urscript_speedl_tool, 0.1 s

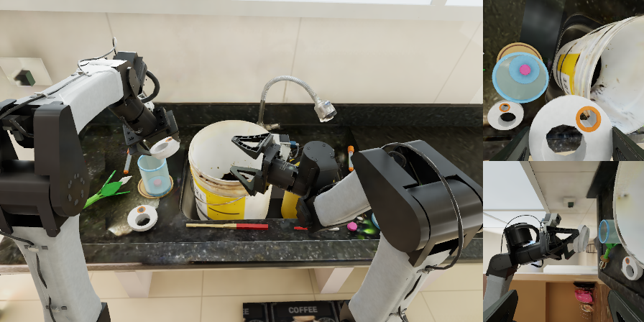R 6 465 473, -89 -1 46, -2 100 0, 91. L -174 501 542, 27 92 29, 89 -35 28, 76. Camera 702, 3 71 70, 100 -4 0

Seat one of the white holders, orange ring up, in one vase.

speedl(in_tool([0.000, 0.000, 0.000, 0.00, 0.00, 0.00]), a=5) # right
rq_move(0) # right
speedl(in_tool([0.031, -0.055, 0.029, 0.27, 0.32, 0.56]), a=5) # left
rq_move(64) # left
